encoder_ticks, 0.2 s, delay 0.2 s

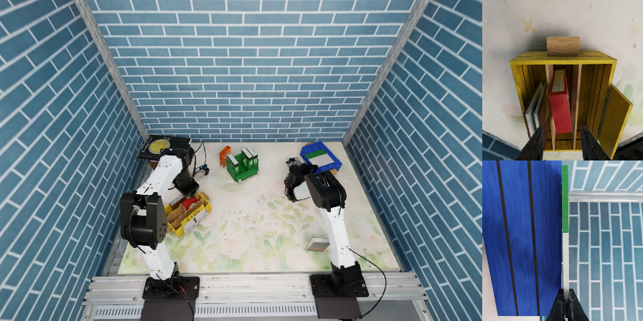R joints 15 145 72 70 71 -90, 520 -337 70, 55 -83 0, 2 1 100, 3. L joints -6 103 87 -74 0 39, 328 271 130, 0 -1 -100, -70 -71 0, 36. Camera -130 60 895, 65 -1 -76, -1 -100 1
2220,3693,2869,2850,2852,1025,3,1980,3223,3037,1204,2051,2488,36

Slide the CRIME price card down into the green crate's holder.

2221,3641,2856,2809,2860,1039,0,1980,3223,3037,1204,2051,2488,35
